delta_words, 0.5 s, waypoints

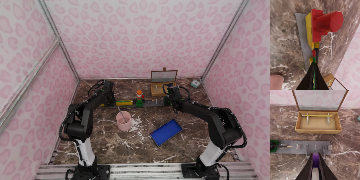R 234 783 559, -3 72 69, 100 0 5, 14. L -181 809 552, 0 90 43, -4 -43 90, 5. Camera 883, -1 77 63, 100 1 0

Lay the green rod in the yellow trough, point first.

R right 0 tipaway 0 close 14 L right 1 up 5 away 11 tipaway 3 tipleft 1 close 5
